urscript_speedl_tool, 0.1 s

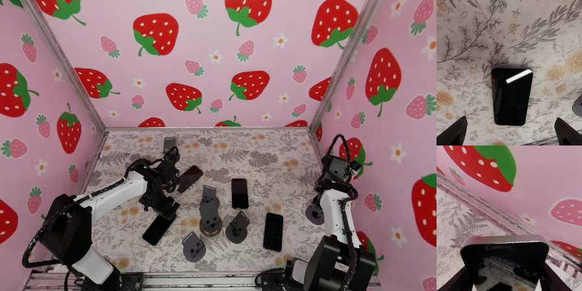R 436 745 404, 60 71 36, 56 -5 -83, 71. L -223 828 360, -1 100 -1, 87 1 -50, 95. Camera 917, -1 77 64, 100 1 0

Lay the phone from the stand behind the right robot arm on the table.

speedl(in_tool([-0.003, -0.036, -0.061, 0.00, -0.12, -0.01]), a=5) # right
rq_move(176) # right
speedl(in_tool([-0.006, -0.009, -0.005, 0.06, 0.00, -0.03]), a=5) # left
rq_move(1) # left
